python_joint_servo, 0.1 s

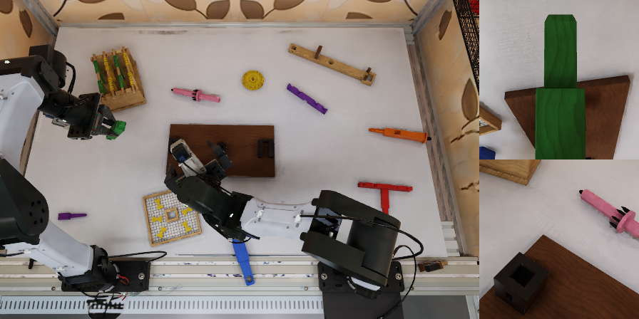R joints 68 111 55 26 38 8, 276 101 106, 83 40 -39, 50 -84 19, 103. L joints 8 104 87 -76 26 -72, 328 281 144, 1 -44 -90, 99 -14 8, 20. Camera 7 -18 856, 33 0 -94, 0 -100 0
right.servo_j([1.185, 1.931, 0.963, 0.445, 0.659, 0.132])
right.gripper.move(0.103)
left.servo_j([0.146, 1.816, 1.515, -1.332, 0.448, -1.248])
left.gripper.move(0.020)

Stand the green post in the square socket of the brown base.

left.servo_j([0.100, 1.833, 1.510, -1.344, 0.677, -1.325])
left.gripper.move(0.000)
